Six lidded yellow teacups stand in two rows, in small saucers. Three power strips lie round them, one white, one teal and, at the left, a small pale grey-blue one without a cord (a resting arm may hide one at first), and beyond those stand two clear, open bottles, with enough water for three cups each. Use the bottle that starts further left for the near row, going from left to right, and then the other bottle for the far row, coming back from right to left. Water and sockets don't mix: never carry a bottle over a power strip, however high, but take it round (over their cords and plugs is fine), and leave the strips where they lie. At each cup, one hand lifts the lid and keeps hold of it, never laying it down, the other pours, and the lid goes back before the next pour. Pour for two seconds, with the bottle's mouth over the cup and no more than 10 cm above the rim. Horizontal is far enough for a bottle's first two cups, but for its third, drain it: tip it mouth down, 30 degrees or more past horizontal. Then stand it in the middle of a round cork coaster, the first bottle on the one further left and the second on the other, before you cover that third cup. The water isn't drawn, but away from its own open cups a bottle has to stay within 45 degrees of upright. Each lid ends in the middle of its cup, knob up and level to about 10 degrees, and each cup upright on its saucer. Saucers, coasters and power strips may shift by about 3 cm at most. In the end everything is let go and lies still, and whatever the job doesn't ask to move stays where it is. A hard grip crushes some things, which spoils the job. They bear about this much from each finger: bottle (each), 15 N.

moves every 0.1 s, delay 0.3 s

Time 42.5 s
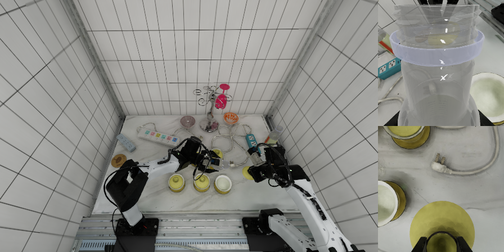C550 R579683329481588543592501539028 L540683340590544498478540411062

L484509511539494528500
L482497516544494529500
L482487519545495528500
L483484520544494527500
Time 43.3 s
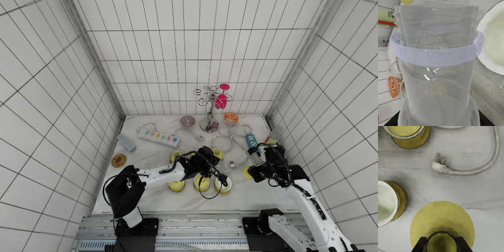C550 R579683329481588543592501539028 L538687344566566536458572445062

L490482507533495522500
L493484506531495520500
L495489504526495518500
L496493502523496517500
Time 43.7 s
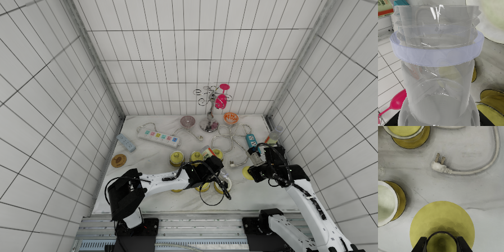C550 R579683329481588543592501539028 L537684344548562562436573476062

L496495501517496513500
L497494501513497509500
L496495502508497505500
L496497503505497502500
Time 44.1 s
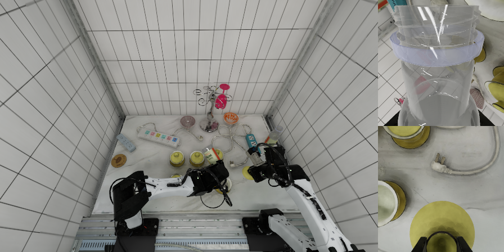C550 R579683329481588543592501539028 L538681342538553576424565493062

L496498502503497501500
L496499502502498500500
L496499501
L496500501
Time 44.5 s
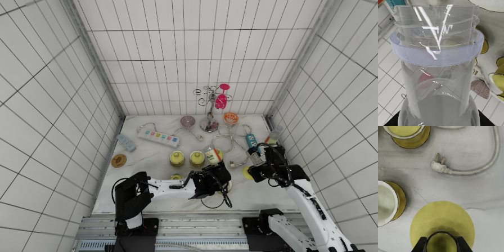C550 R579683329481588543592501539028 L538680342535549580421561497062

L496500501
L496500501
L496501500
L497502500
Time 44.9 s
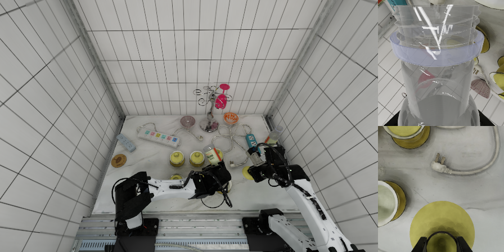C550 R579683329481588543592501539028 L538680342535548580421561498062

L497502499
L498502499
hold
hold
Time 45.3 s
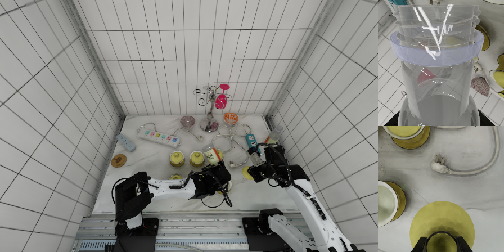C550 R579683329481588543592501539028 L538680343534548581421561497062

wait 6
L505502497491502491500
L509505495482504482500
L509505495472506472500
L507503497465506466500
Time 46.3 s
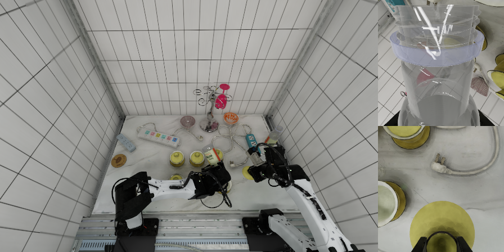C550 R579683329481588543592501539028 L537680342533548581420560497062

L507498497462506462500
L510495494461507460500
L514493489460507459500
L516491487460507459500
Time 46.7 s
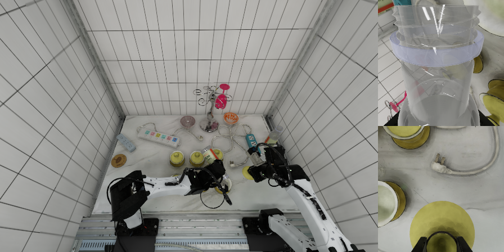C550 R579683329481588543592501539028 L537684343547556568437575482062

L519485484460506458500
L520480481460504458500
L514476484460501460500
L507474488460499461500
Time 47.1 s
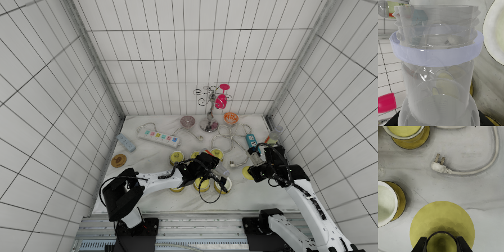C550 R579683329481588543592501539028 L537686344567557547466581452062

L494471498464495465500
L485467504468491468500
L474461508473487471500
L467460511477484473500
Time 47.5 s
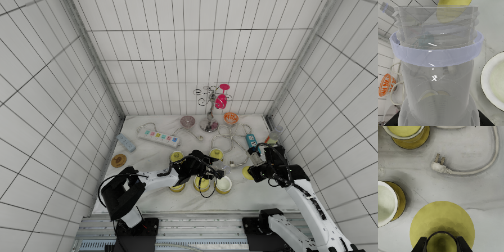C550 R579683329481588543592501539028 L538687341583545532495563423062

L456464512481481476500
L450470514484479479500
L442475515487476482500
L437478518490473484500
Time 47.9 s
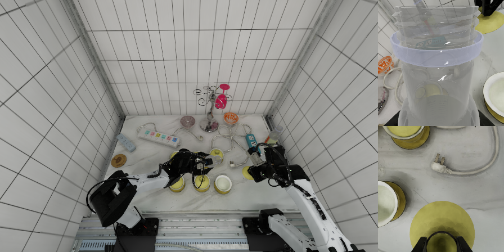C550 R579683329481588543592501539028 L527680344587532538524538411062

L431481519493470486500
L426486519494468488500
L422491518495466490500
L419496518496465491500
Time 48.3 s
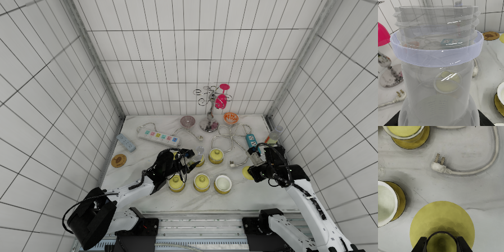C550 R579683329481588543592501539028 L508674348579523557553521418062

L417500516497464492500
L415502515497463493500
L414502513498463494500
L413502512500462495500
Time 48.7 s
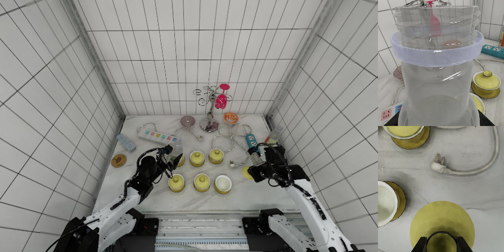C550 R579683329481588543592501539028 L482668353556515581581512442062

L413503510500462495500
L414504508501463496500
L416501506502463496500
L417498505504463497500
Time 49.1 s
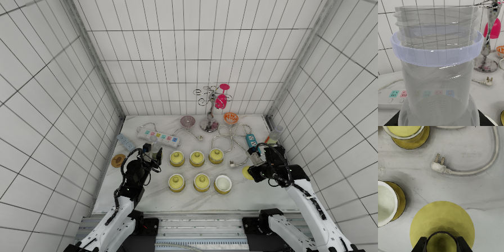C550 R579683329481588543592501539028 L454668357519511597598506480062

L421497505505465498500
L422495504506465499500
L426492504507467500500
L430488505509468500500
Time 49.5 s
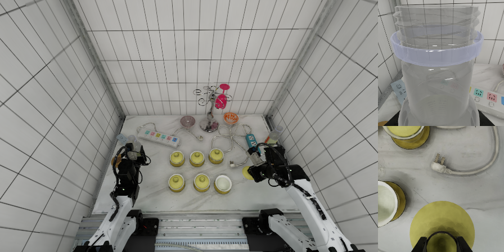C550 R579683329481588543592501539028 L427671358480512597598503520062

L436485508511471501500
L441484511512473502500
L450489514512477503500
L456493516512479503500
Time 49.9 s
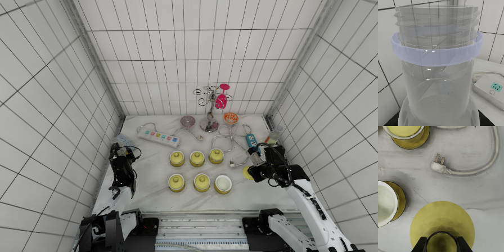C550 R579683329481588543592501539028 L404677358448515584585503553062

L466498517511484503500
L473501517511487503500
L482506512509492503500
L489511508508496503500
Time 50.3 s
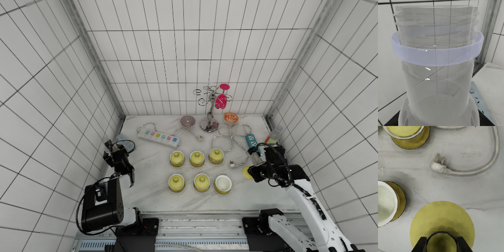C550 R579683329481588543592501539028 L390681362430513570571501571062

L493514504506498502500
L495516502504499502500
L496516500
L496517499501499501500
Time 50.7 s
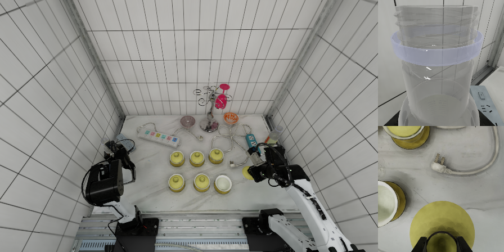C550 R579683329481588543592501539028 L386688366425510565565500576062

L496513499
L497511499
L497510499500500500500
L497511499
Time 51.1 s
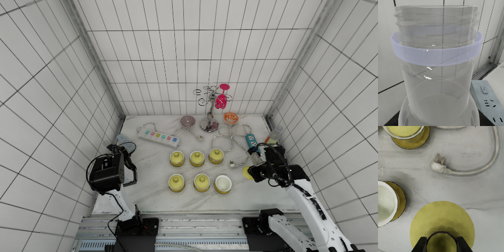C550 R579683329481588543592501539028 L386694366424509565565499576062

L497508499
L497506499
L497505499
L497504499
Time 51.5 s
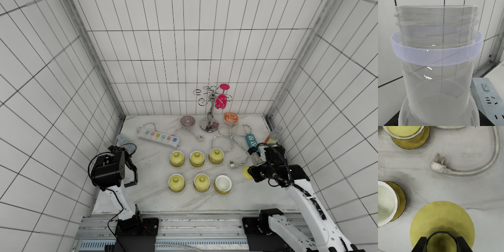C550 R579683329481588543592501539028 L386697366424509565565499576062

L497505499
L497505499
L498505500
L499504500
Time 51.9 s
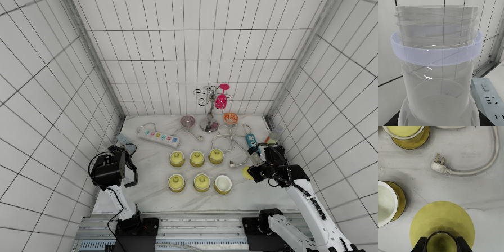C550 R579683329481588543592501539028 L385697366424508565565499576062

L500504501
L500504501
L501504501
L501504501
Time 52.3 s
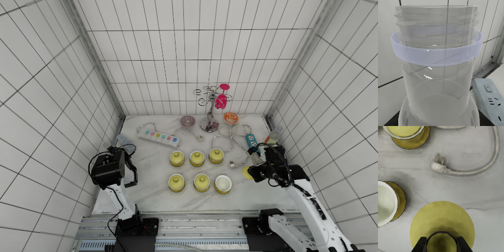C550 R579683329481588543592501539028 L385697366424508564564498577062

L501504501
L501504501
L501504501
L501504501
L500503501
L501503501498500500531
L500503500498500500531
L500500500499500500518
L500494501
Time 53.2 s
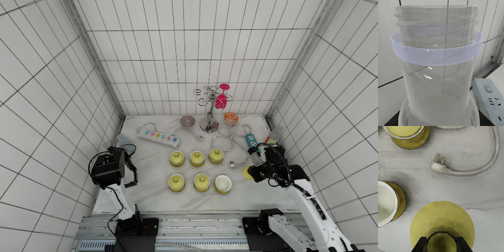C550 R579683329481588543592501539028 L385698366424508564564499577068

L499492501
L499491501503499501500
L500492500
L500493499502499501500
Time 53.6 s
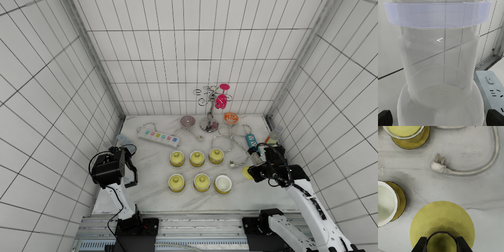C550 R579683329481588543592501539028 L385700366424512564565501576091

L505495494500498499500
L508497489499498498500
R492501498500498500500 L517501477494497496500
R484502497500495500500 L523507468490496494500
R465506492499490500500 L530503461489495493500
R450509489499487501500 L532499458489494493500
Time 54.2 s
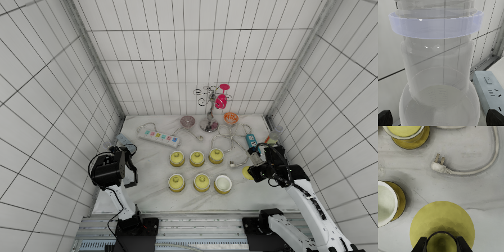C550 R579683329481588543592501539028 L386699365424512564565501576091

R439515485499485501500 L531496458490495494500
R436520485498486500500 L528498459491496495500
R450523489499491500500 L522504461490497496500
R462522494500495500500 L519508463490498497500
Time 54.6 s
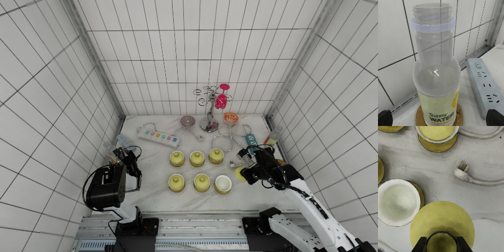C550 R569683327476588541586500551028 L396696357426519564566502575091

R481523500 L516508467491498498500
R491525502 L514507471492499498500
R497527502 L511506475494499498500
R500527501 L509505477496499499500
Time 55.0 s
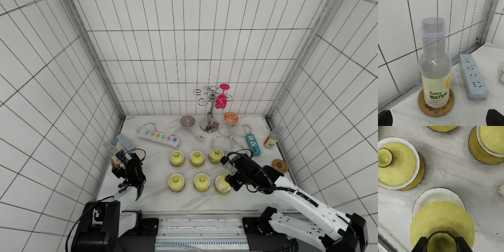C550 R549689321468589533574502567028 L408689348429523567569500573091

R499523501 L507505480497500499500
R499520501 L505505482497500499500
R499516501 L503505485497499499500
R500514500 L503506487497499500500
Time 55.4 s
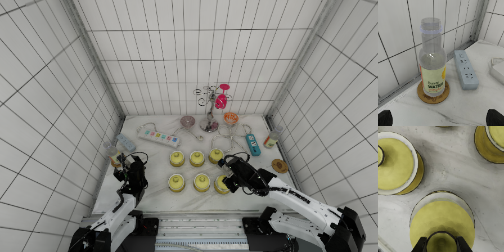C550 R548695322468589534575501566028 L413686344432525569571498570091

R500512499 L501506490
R501512498 L499503492499498500500
R502510498 L497503494
R502510497 L497502495
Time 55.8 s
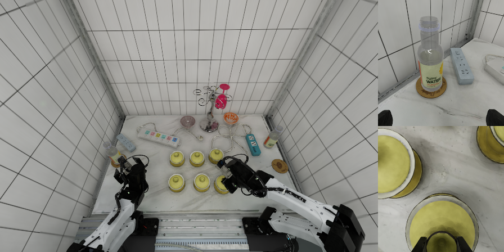C550 R547699322468588535575501566028 L416685341435526572574497567091

R503509497 L498503495
R503509496 L498503495
R503509496 L498503496
R503509496 L497502496
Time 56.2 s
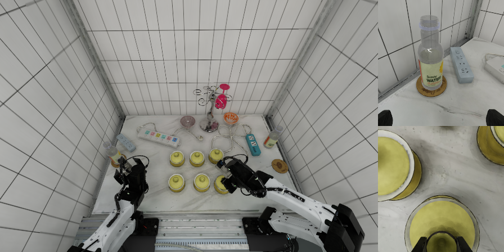C550 R547700323467587536575501566028 L416685340436526572574497567091

R503507496 L497502496
R502504498 L498502497
R501502499 L499502498
R501502499 L499502498
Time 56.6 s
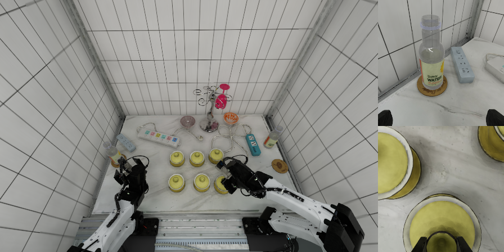C550 R547701322468588535575501566028 L416685340435526571573496568091

R501502499 L500502499
R501502499
R501502498
R501501498
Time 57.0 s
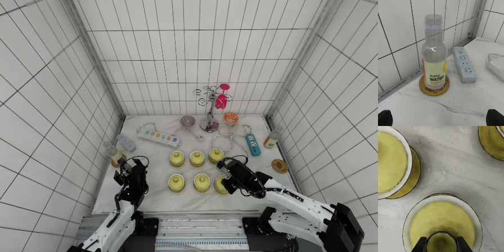C550 R547702322468588535576501566028 L415686339434526570572497569091

R501501498
R502501499
R502501499
R501501499
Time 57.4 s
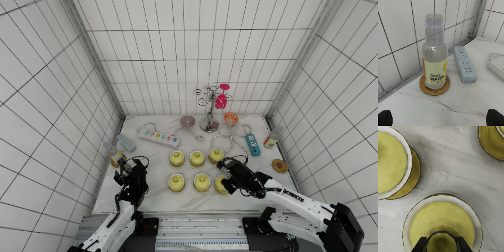C550 R547702322468588535576501565028 L415686339434526570572497569091

R501501498499499500519 L505501502497503500500
R501501499499499500519 L511503504495505501500
R501496499499499500528 L522504508492511501500
R499487501500499501516 L532502513490514500500
R498477502501499501509 L543499518488519500500
R496465504 L551498521486522499500
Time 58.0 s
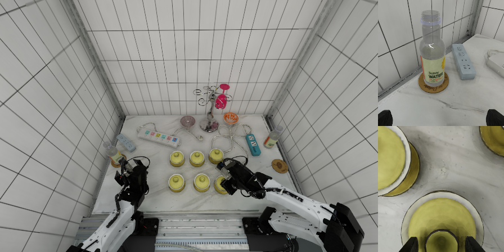C550 R548703321469589534576501565049 L417687339436528572574500567091

R495457506503499503500 L560500521483525499500
R496456505503499503500 L566502520481526500500
R507463512506504502531 L574501520480528499495
R516469521510508502531 L577503518479528499495
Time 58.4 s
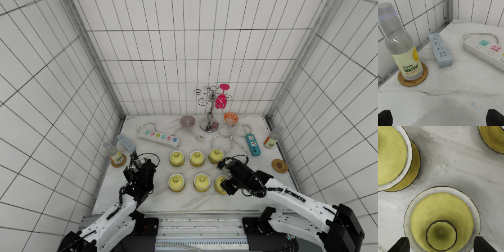C550 R549700321471590533576501565061 L428688343448535578584508553091

R529472536517515504516 L580503517478529500495
R536471548523519505500 L583504515477529500495
R545473558528523506500 L585504513476530501495
R552477563531525505500 L586504511476530501495
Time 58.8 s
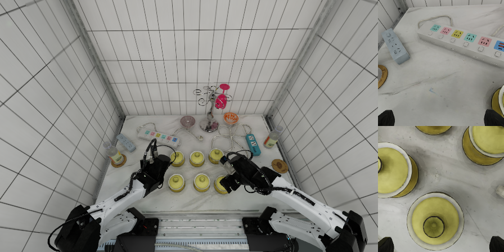C550 R551690324470587539579500561091 L454688351473553581596517521087

R560478565534527504500 L585504509477530501495
R563474567537528504500 L584504507477531501495
R567470566539528504500 L582505505478531501495
R570465565541529503500 L581504504479530501495
